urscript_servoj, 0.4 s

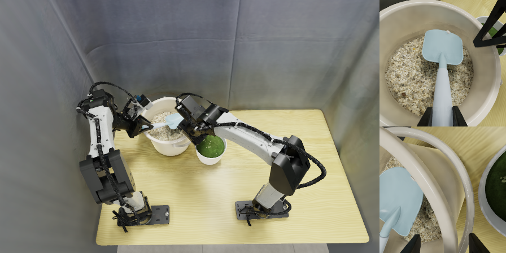R joints 46 93 79 -51 3 90, 272 44 174, 33 27 -90, -62 -66 -43, 51. L joints 17 89 76 -76 48 72, 295 192 208, 24 -70 -67, -86 -48 20, 21. Camera -151 44 941, 51 -1 -86, -5 -100 -1
servoj([0.8107, 1.6153, 1.3794, -0.8979, 0.0500, 1.5629]) # right
rq_move(118) # right
servoj([0.3037, 1.5464, 1.3248, -1.3237, 0.8331, 1.2652]) # left
rq_move(198) # left

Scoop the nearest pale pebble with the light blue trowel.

servoj([0.7940, 1.5726, 1.5755, -1.1464, 0.0064, 1.5866]) # right
rq_move(115) # right
servoj([0.3361, 1.5190, 1.3543, -1.3927, 0.9042, 1.2916]) # left
rq_move(255) # left
